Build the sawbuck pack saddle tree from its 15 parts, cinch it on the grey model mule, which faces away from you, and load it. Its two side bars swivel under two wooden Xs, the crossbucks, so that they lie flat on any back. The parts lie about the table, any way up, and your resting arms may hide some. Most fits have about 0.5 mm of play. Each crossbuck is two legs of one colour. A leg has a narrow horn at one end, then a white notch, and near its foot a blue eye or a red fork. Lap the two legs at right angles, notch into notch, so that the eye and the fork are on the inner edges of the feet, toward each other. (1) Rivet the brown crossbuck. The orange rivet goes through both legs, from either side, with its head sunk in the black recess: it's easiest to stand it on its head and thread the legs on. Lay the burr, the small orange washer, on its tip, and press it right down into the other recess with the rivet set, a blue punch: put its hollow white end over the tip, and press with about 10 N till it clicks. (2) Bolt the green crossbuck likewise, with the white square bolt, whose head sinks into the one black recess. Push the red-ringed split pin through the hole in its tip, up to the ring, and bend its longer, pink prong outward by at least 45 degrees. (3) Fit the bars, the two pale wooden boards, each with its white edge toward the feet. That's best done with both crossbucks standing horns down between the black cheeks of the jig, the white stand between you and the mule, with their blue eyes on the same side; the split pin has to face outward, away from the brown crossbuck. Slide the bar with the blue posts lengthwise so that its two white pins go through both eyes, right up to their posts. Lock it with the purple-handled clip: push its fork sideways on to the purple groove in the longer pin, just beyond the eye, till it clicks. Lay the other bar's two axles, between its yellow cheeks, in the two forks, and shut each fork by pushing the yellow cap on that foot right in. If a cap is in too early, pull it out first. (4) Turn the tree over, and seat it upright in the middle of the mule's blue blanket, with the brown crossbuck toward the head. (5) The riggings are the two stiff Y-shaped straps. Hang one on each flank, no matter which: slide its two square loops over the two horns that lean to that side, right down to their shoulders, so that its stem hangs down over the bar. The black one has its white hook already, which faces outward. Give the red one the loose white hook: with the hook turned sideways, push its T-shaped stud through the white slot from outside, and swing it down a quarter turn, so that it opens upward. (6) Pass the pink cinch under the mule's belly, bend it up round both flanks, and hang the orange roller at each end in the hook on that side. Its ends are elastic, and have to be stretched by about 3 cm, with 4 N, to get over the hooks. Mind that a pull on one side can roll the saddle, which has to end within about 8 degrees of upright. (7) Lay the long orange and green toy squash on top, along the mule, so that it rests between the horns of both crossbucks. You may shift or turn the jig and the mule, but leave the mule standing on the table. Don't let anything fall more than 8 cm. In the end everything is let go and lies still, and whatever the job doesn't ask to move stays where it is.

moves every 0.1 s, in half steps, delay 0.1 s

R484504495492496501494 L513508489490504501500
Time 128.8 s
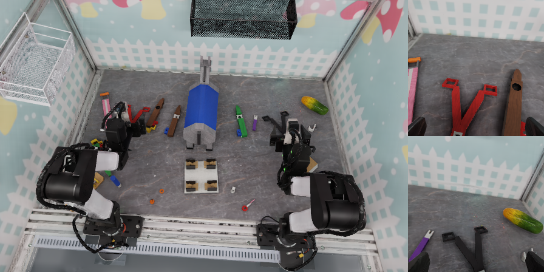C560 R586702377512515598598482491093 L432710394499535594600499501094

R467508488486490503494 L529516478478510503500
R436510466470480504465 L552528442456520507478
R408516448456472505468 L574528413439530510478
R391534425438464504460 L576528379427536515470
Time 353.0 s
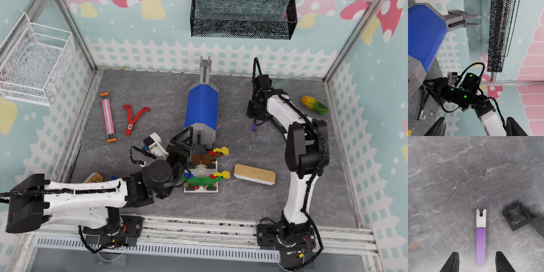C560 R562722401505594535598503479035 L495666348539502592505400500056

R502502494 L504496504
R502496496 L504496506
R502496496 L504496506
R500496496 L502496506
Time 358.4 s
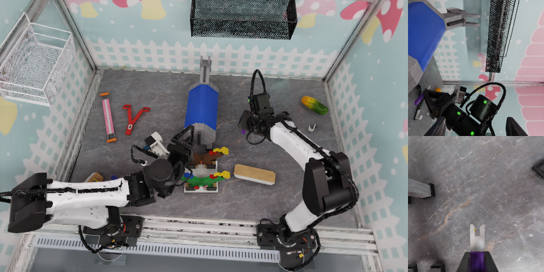C560 R543703382481577560588541475012 L495665349539501592502400500056

R371330463551510605490
R373326454546502611490
R374324448542496617490
R367334453534486620490
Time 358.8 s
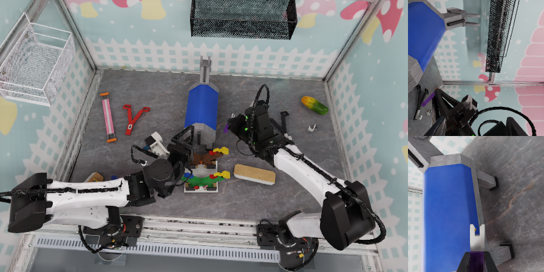C560 R527689374456553572564575483012 L495665349539501592502400500056

R363342457528478622490
R384358468523478605490
R408374474522480589490
R447394486518488563490
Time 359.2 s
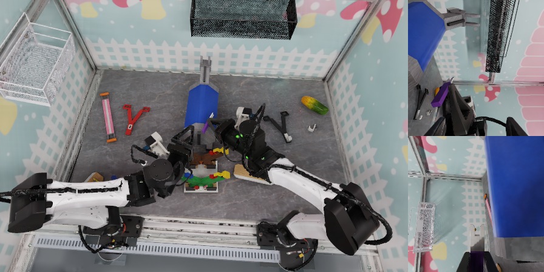C560 R508677367432521571522597492012 L495665349539501592502400500056

R473410492517494543490
R488424495516496529490
R492440495513498521490
R492450495511498515490
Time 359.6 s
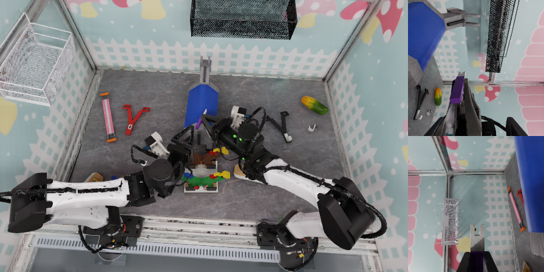C560 R504671366428507570506600496012 L495665349539501592502400500056

R492456495511498513490
R494462494509498509490
R496470496509498507490
R498478498506500504490
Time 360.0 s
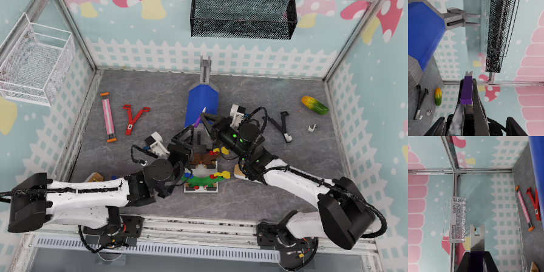C560 R503668366428502569501600499012 L495665349539501592502400500056

R500482500
R500488500
R500488502
R500490502
R500490500
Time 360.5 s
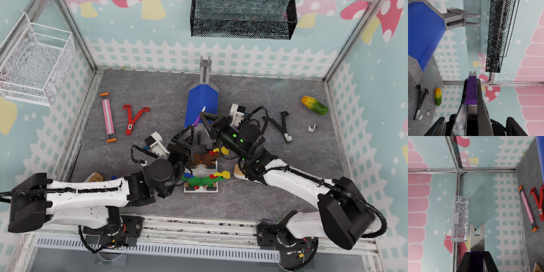C560 R503666365427500569500600500012 L495665349539501592502400500056

R502496500
hold
hold
hold
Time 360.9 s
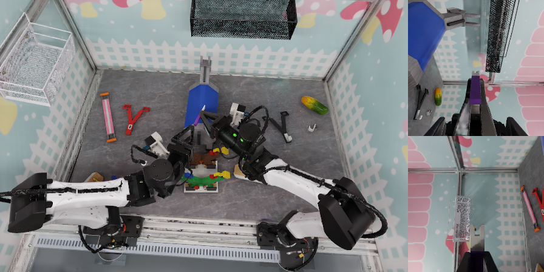C560 R503665365427499569499600501012 L495665349539501592502400500056

hold
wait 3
R500504500 L500500506500502498500
L503498514
L508496526502504496500
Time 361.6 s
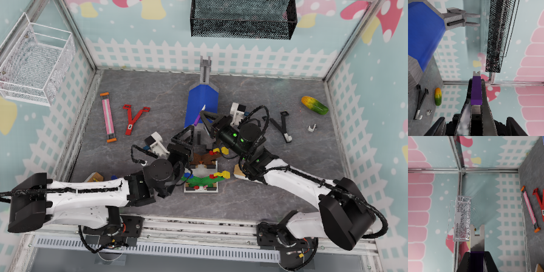C560 R503665365427499569500600502012 L495665349539501592502400500056

L512496531502506496500
L518494529500508496500
L522494523500508496500
L521492517502508494500
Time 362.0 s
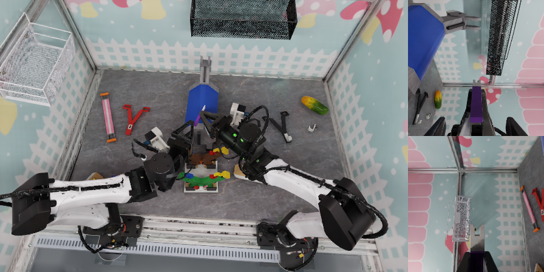C560 R503665365427499569500600501012 L495665354539501592502400500056

L519498517500506496500
L517498519500504496500
L513494515502504494500
L513494513502504494500
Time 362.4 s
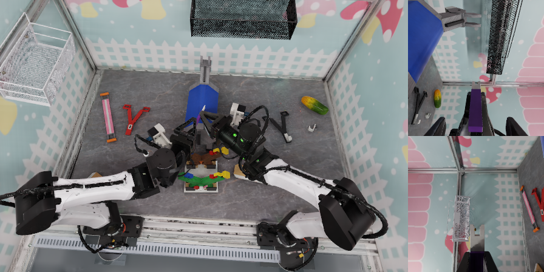C560 R503665365427499569500600501012 L497665356541502591503400500056

L513494515502504494500
L511494513
L509494509502502494500
L506492504502502494500
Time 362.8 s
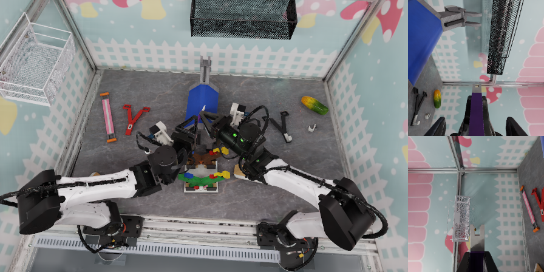C560 R503665365427499569500600501012 L498666358541502591503400500056

L506492504502502494500
L506494504
L506494504
L504494504
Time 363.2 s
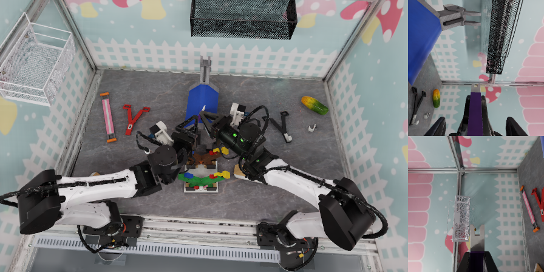C560 R503665365427499569500600501012 L498665358542501591502400500056

L502494502
L502494502
L502498500
hold
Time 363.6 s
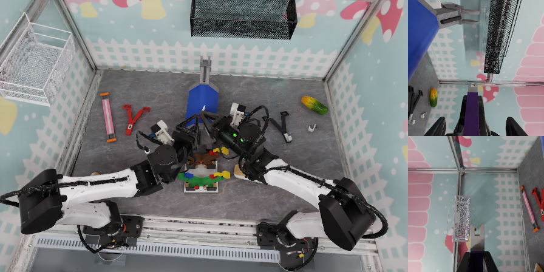C560 R503665365427499569500600501012 L499664358542500591500400500056

hold
hold
L500502500498500500460
L500502500498500500460
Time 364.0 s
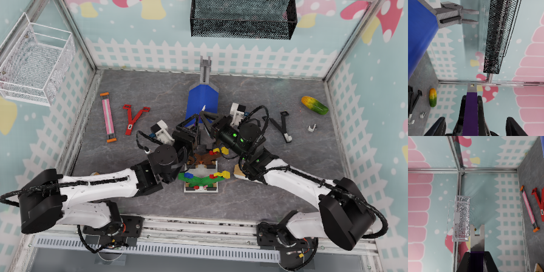C560 R503665365427499569500600501012 L499664358542500591500400500047

L500502500500500502463
L500502500500500502483
R500506502 L498500500500498500489
R500506500 L498500500500498500489
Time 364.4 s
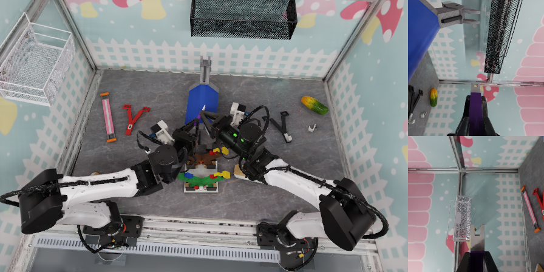C560 R503664365427499569500600501012 L499665358542500591500400500012

R500506502 L498500500500498500489
R500506502
R500504502
R500504502
R500504502
R500504502
R500504502
R500504502
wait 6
R500502500500500500516
R500502500500500500516
R508502493500500500514
R515500485
R534504470502500496500 L504498498
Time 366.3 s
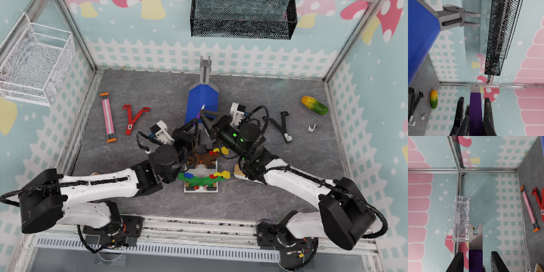C560 R503665365427500569500600501027 L499665359541500591500400500012

R553504456503500490500 L504498498
R579514453512500465520 L504498498
R593528458520500443520
R605562455524494412533
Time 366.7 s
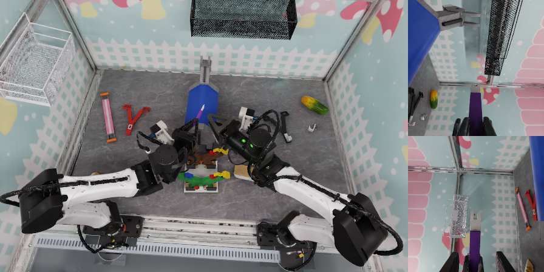C560 R514664360429502571511599507046 L499665359541500591500400500012

R609596449523488390523
R607626445520476376521 L502496504500502506490
R602644441515466371510 L505494508501504510490
R592652440510452373505 L504482524498510536490
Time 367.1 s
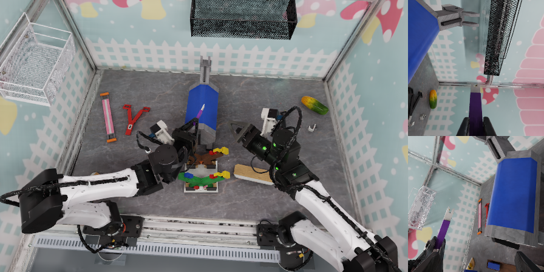C560 R531672356435524572553583520075 L499664359541500591499400500012

R586642438508438377500 L501478538496516564490
R579620425511420389500 L481478545488528593490
R576606413509408399500 L466492538480540616490
R563592400510392417500 L445546524466556627490
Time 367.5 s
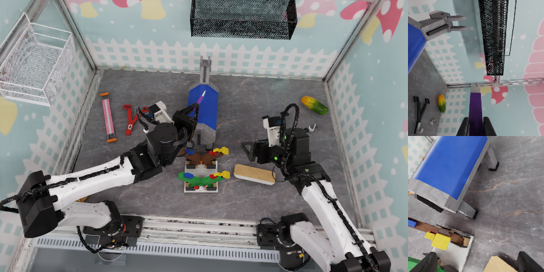C560 R548692351446559561584538538077 L498653368544509589521402499012

R549580394509380431500 L432600507453568631490
R524572414513372451500 L416650476434582621490
R508568433514366469500 L408666444419594606490
R493568452513384485500 L401654402410602564490
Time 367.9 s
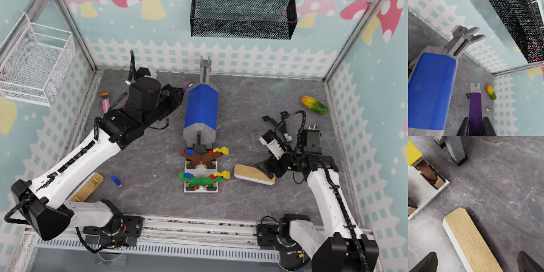C560 R558705342449577538565507576077 L485653377548548574568427503012

R486566465514406499500 L403630372406606526490
R482548467512440505500 L435620362413592494490
R480530471509466509500 L473604368424578471490
R482518471501482510500 L513572389446558468490
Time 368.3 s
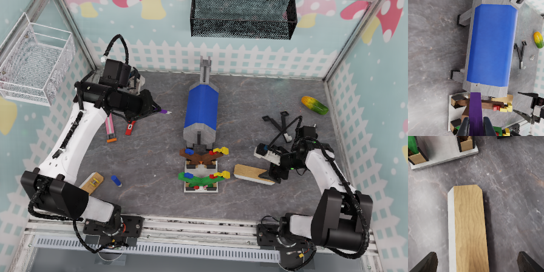C560 R560716340443580518528498596077 L467671370556578529581441502012

R482510475495492512500 L528550416462540470490
R484504475491496513500 L524526442477524480490
R484502471487500513500 L515516457483514487490
R484502469485500513500 L508514465483508491490
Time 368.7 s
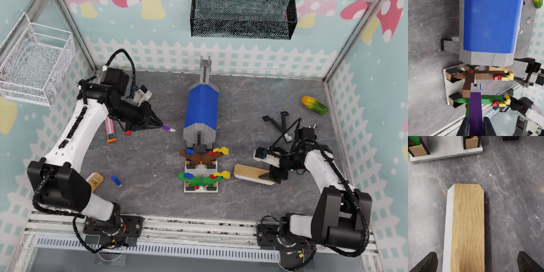C560 R559717341443580519521492597077 L469677362568573508574433496012

R484502469485502513500 L506516468483506493490
R486502471485502511500 L504516468484504495490
R490502477489502509500 L504516468484504495490
R495500486492502505500 L502512472486504497490
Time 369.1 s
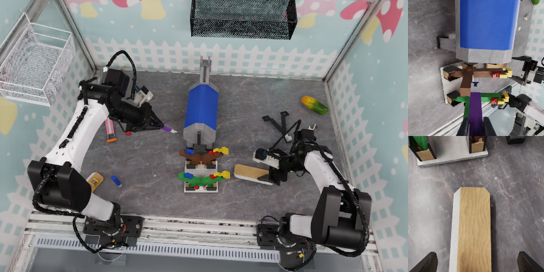C560 R558718338439578516521496598077 L470678361569572505572431496012

R497500492494502502500 L501504480490502499490
L501502488494502498490
L500502494
hold
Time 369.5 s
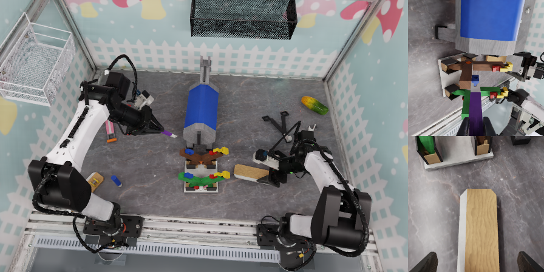C560 R557718337438577514522499598077 L470679358570571501571430498012

hold
hold
hold
R494508504
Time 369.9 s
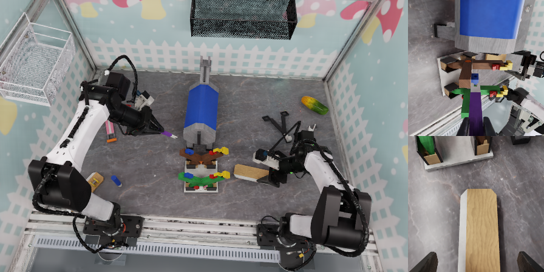C560 R557718337438577514522500597077 L470679358570571500571430498012

R488516507
R485532509
R483542511
R487538513
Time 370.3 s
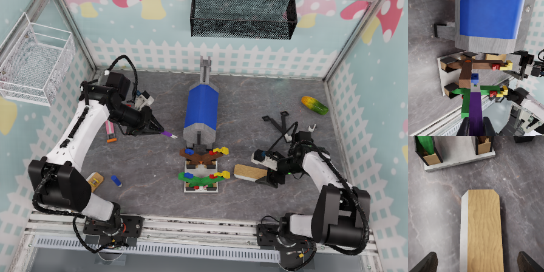C560 R555721336438577512523503597077 L470679358570571500571430498012

R493532517508500497500
R497526518510500497500
R501524514508500497500
R501522512508498497500
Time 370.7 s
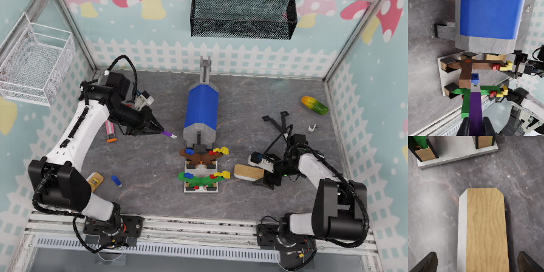C560 R554725337438577513523503597077 L470679358570571500571430498012

R501518510508498497500
R501520510506498498500
R501520508506498498500
R501518508506498498500
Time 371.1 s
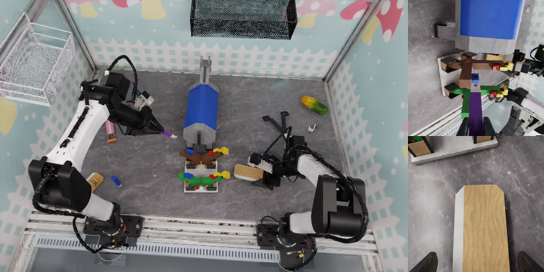C560 R554728337438577513523502597077 L470679358570571500571430498012

R500512506506498498500
R501506508506498498500
R501504508506498498500
R498504506
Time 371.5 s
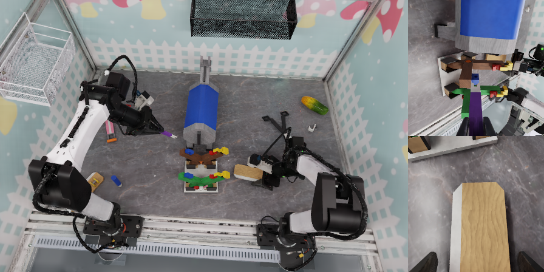C560 R555730338438577514523501597077 L470679358570571500571430498012

R498504504
R500504502
R500504502
hold
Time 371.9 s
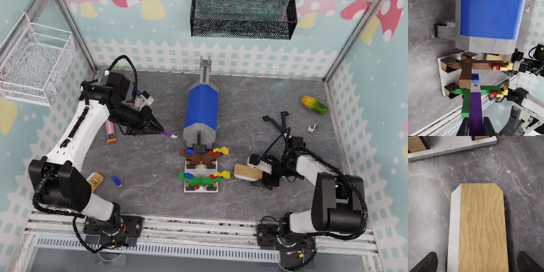C560 R554730338438577515523500597077 L470679358570571500571430498012

hold
hold
R502502498500500498460
R502502498498500498460
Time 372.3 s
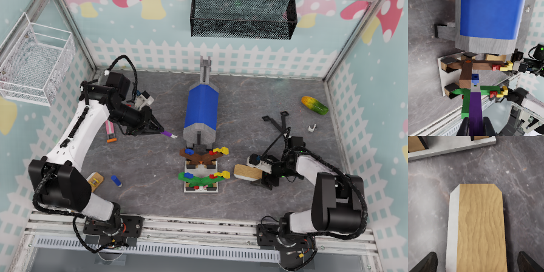C560 R554730338438577515523499597068 L470679358570571500571430498012

R502502498500500498460
R502500500500500498460
R502500500500500498460
R502500500500500498460
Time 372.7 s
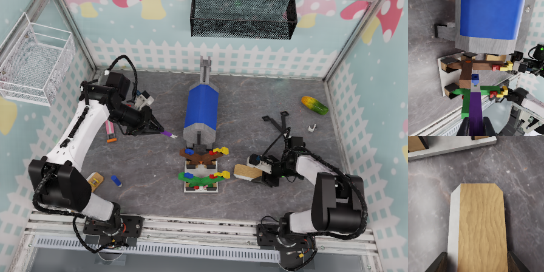C560 R554730338438577515523499597055 L470679358570571500571430498012

R502486500498502498490
R502470502498504496490
R502428506495522488490
R501388512493542482490
R501352510495570482490
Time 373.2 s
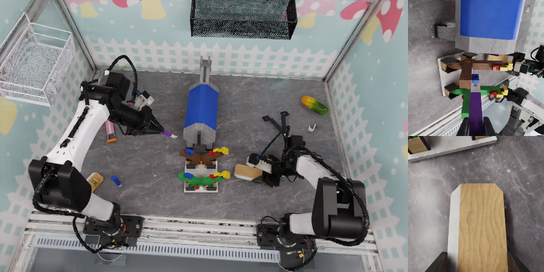C560 R554726338442580516526499597055 L470679358570571500571430498012

R508340499491594485490
R511350483488606497490
R513358479489612509490
R484380495486602525490
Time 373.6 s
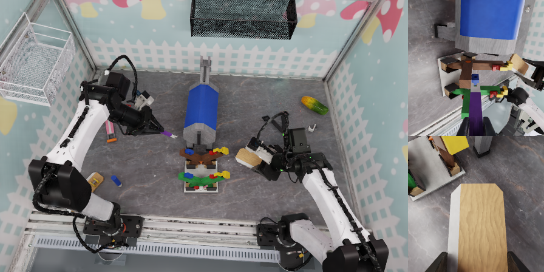C560 R552700338457582537557493582055 L470679358570571500571430498012

R455394511485592539490
R416406528483576549490
R390414539482566555490
R370414535482558561490
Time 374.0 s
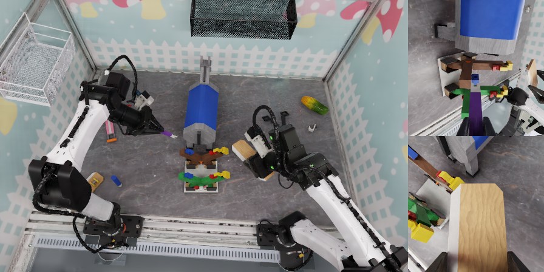C560 R542686335461581543582509557055 L470679358570571500571430498012

R356404532484554565490
R351406518489552569490
R346406510489552569490
R357444496494560567490
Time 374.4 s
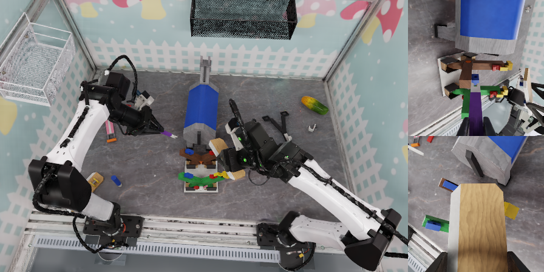C560 R519681334453579539586533538055 L470679358570571500571430498012

R365472487500568564490
R388502479506572562490
R411520482510574559490
R440518504512564553490
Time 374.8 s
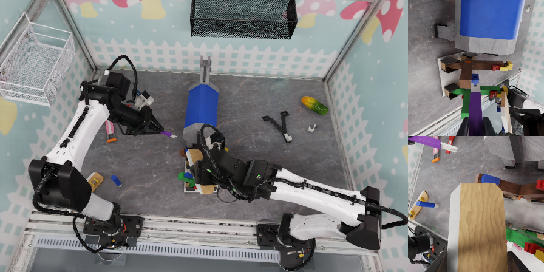C560 R500686324449573546585549518055 L470679358570571500571430498012

R457508521513552549490
R472486534515538543490
R476476534515526537490
R476464528512516531490
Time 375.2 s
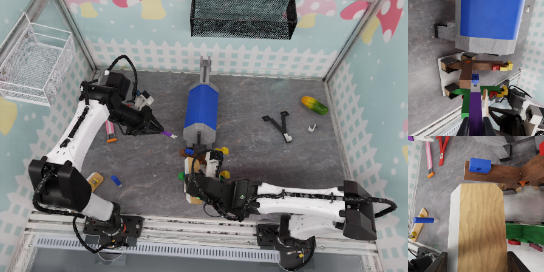C560 R497696322452567557582557502055 L470679358570571500571430498012

R478460524510512525490
R479460519509508521490
R483462519509508519490
R485464517509508517490
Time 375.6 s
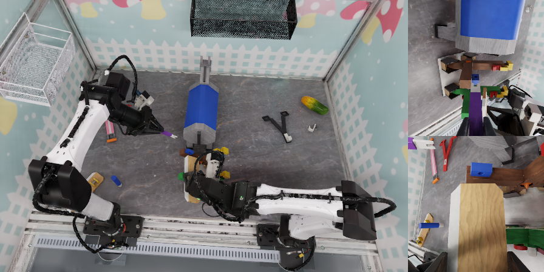C560 R496696323450564559579561501055 L470679358570571500571430498012

R485466517509508517490
R487470515507506514490
R491476511505504512490
R492482507505502508490
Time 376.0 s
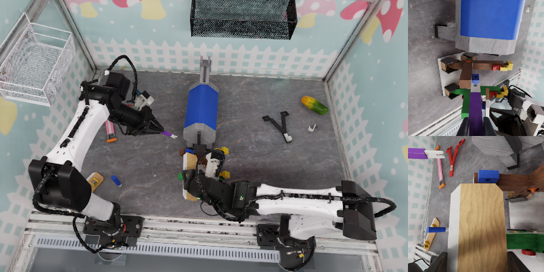C560 R494693325449560562576565500055 L470679358570571500571430498012

R496488504
R498492502
R500496500
hold
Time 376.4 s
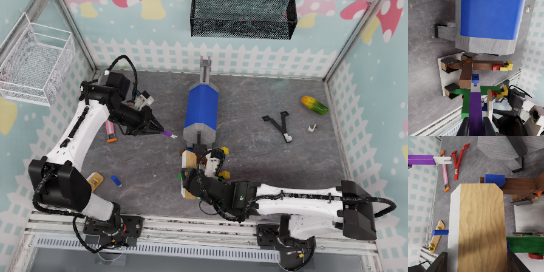C560 R493692326448557564574567501055 L470679358570571500571430498012

hold
R504506500
R506516500498500502490
R504524506
R505530512498500504490
R501522510
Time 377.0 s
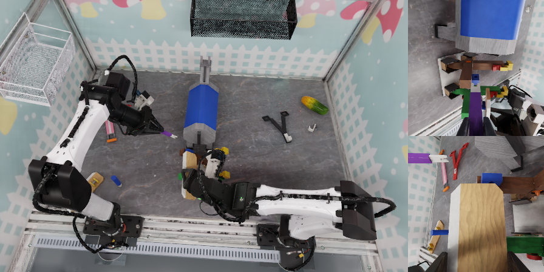C560 R494694326448557564574567500055 L470679358570571500571430498012

R497516512
R491510511
R491512513498494500490
R491516513498492496490
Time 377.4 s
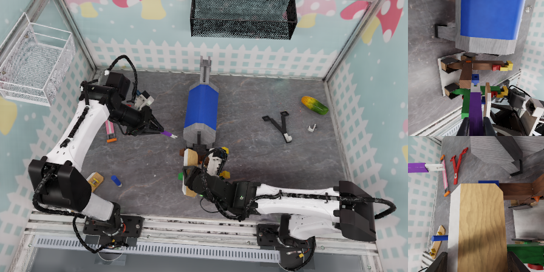C560 R494694329448555566572570499055 L470679358570571500571430498012

R491518511498492496490
R491518511498492496490
R490516505498492496490
R492514501498492496490
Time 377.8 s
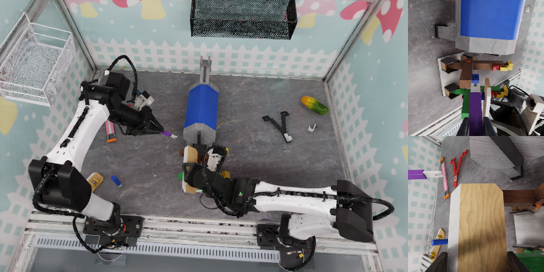C560 R494695332448554566572570499055 L470679358570571500571430498012

R492514495498492496490
R492514495498492496490
R494514496498494496490
R494514496498494496490
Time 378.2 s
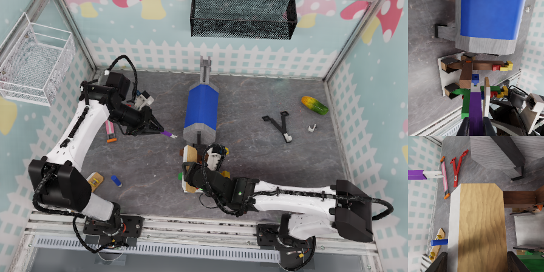C560 R494695332447555565572570500055 L470679358570571500571430498012

R496512496498494496490
R498508498
R500504498
hold
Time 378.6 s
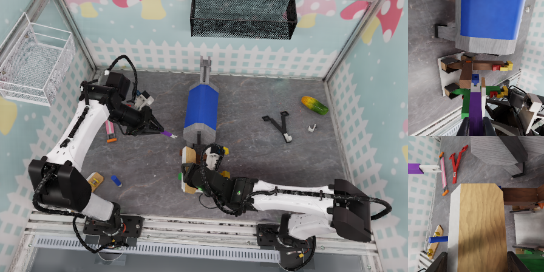C560 R493696331446556563573569501056 L470679358570571500571430498012

hold
hold
R502506504500504498490
R504508506502506496490
R504508506
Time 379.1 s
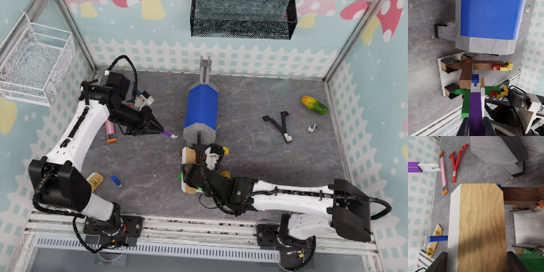C560 R493697331447556563573568501056 L470679358570571500571430498012

R504502506
R504498506
R504498506
R504498506
R504498504
R504498504
